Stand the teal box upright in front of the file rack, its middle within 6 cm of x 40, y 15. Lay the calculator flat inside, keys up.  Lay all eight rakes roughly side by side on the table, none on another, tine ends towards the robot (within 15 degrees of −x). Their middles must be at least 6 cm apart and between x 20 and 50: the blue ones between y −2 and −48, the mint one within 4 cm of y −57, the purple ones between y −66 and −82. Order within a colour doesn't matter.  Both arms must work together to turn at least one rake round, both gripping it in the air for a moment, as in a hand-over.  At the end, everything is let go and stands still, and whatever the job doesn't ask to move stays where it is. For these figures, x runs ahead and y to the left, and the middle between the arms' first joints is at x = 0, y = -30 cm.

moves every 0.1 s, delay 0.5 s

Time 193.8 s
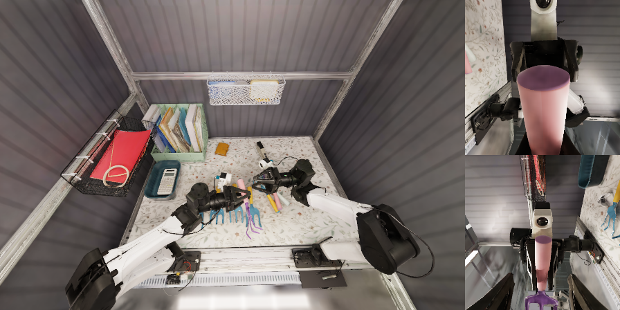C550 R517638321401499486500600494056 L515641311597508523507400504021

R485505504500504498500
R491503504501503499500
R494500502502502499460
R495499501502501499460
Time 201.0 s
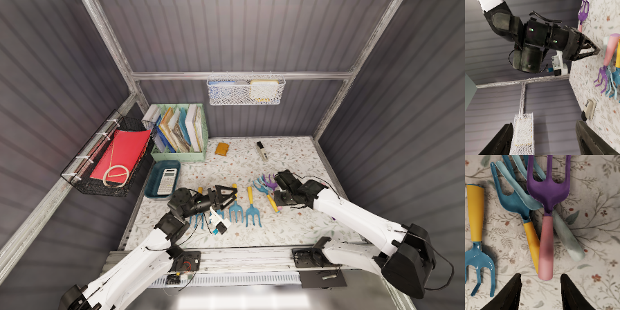C550 R554680321494595532599502510040 L502634309595501531496600509067

R504504496500500497500 L501509499494500502500
R504504495500500497500 L501509499494500502500
R505504495499500496500 L501509499494500502500
R505504495499500496500 L501509499494500502500
R505504495499500496500 L501509499494500501500
R504504495499500496500 L501508499494500501500
R504504495499500497500 L501507499495499501500
R504504495499500497500 L501507499495499501500
R505504495499500497500 L501506499495500501500
R505504495499500497500 L500506499496500501500
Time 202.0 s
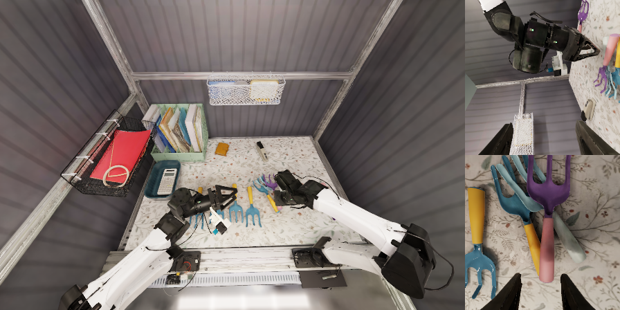C550 R554680321494594533600503509040 L502635309595501531496600509067

R504504495499500497500 L500505499496500501500
R504504495499500497500 L500505499496500501500
R504504495499499497500 L500505499496500500500
R504504495499499497500 L500504499496500500500
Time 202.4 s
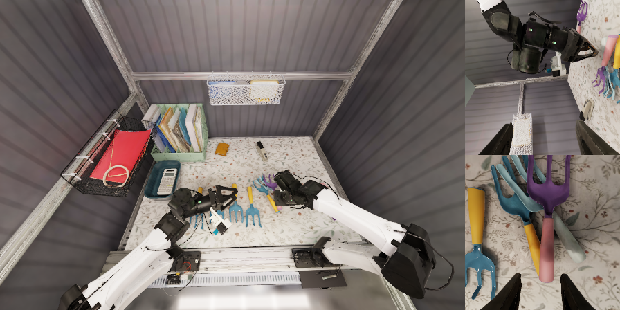C550 R554680321495594533600502509040 L502635309595502531495600508067

R504504495499499497500 L500504499497500500500
R504504495499499497500 L500504499497500500500
R504504495499499497500 L500504499497500500500
R504504495498499497500 L500504499497500500500
